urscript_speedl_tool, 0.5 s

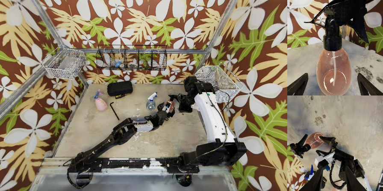R 246 555 338, -1 98 18, -20 18 -96, 42. L 219 726 466, 53 8 84, 84 4 -54, 93. Camera 797, 0 78 62, 100 -1 0

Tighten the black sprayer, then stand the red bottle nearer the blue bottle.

speedl(in_tool([0.000, 0.000, 0.000, 0.00, 0.00, 0.00]), a=5) # right
rq_move(140) # right
speedl(in_tool([0.019, 0.000, -0.048, 0.00, 0.01, 0.00]), a=5) # left
rq_move(0) # left
